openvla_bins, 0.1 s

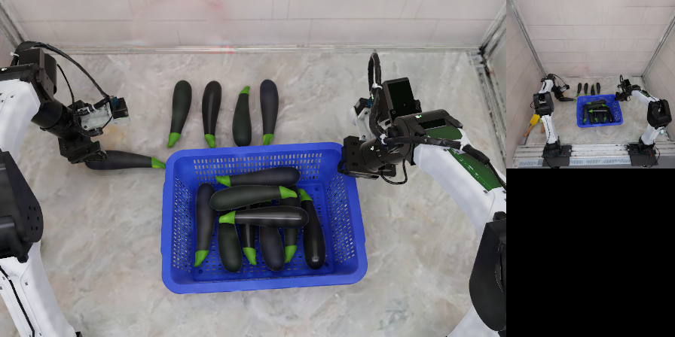R 180 -2 869, -37 23 90, -93 -12 -35, 13. L -321 -51 925, 32 32 89, -31 -85 42, 64. Camera 883, 0 -43 -90

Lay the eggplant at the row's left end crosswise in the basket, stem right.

128 128 128 128 128 128 19 128 128 128 128 130 131 175
